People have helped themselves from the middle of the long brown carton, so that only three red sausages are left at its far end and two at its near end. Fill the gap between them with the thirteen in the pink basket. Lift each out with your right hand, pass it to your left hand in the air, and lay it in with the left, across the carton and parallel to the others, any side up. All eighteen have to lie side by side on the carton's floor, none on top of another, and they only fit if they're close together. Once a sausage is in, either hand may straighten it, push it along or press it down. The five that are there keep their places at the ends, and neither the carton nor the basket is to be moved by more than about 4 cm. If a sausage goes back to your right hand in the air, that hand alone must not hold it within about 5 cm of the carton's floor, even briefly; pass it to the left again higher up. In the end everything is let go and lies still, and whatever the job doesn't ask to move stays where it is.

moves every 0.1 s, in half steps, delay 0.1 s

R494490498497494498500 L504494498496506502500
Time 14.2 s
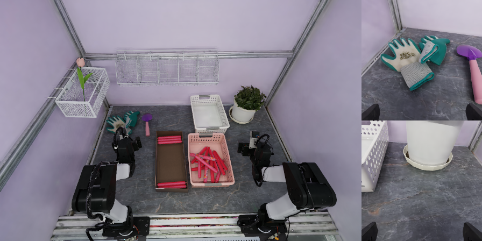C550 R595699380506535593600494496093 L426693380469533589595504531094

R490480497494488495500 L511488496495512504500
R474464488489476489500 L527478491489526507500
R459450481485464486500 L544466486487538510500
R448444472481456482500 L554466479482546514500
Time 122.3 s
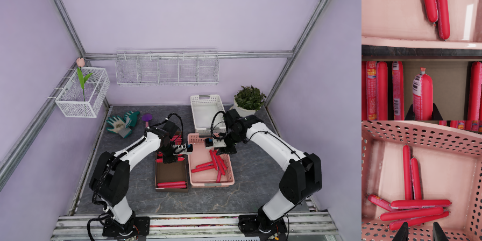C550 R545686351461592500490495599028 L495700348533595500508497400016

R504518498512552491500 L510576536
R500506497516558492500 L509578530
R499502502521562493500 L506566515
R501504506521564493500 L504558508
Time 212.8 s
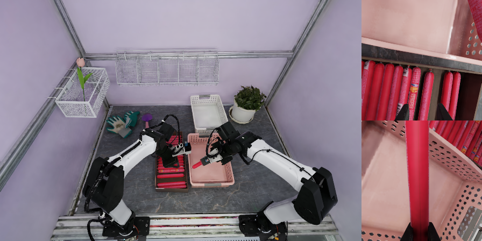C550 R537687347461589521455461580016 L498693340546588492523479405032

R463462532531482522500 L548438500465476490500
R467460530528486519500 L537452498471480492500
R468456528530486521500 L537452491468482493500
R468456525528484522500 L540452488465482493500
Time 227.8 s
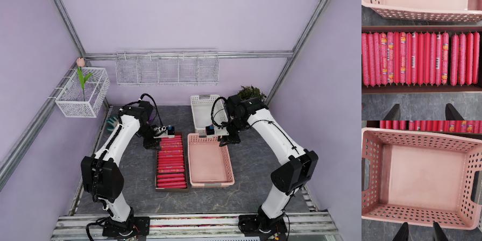C550 R546668353466594495489501599028 L476674355539592501506499400049

hold
hold
hold
hold
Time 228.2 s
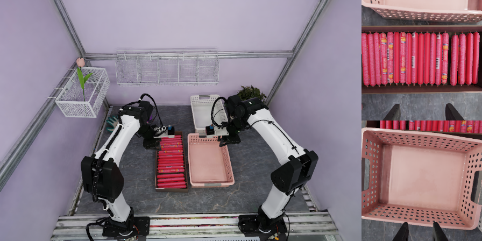C550 R546668353466594495489501599028 L476674355539592501506499400049

done
